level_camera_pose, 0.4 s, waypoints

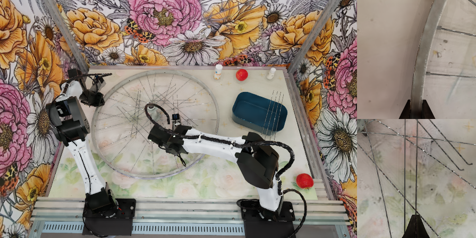R 0 840 383, 7 87 49, 99 -11 5, 1. L -395 909 629, 22 92 32, 94 -12 -32, 12. Camera 928, 0 86 51, 100 1 0
R500710346507587549599489505001 L401727407522592532594488468012

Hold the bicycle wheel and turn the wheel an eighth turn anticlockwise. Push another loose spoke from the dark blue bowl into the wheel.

R500712346506586550599490505016 L401727407522592533594488468008
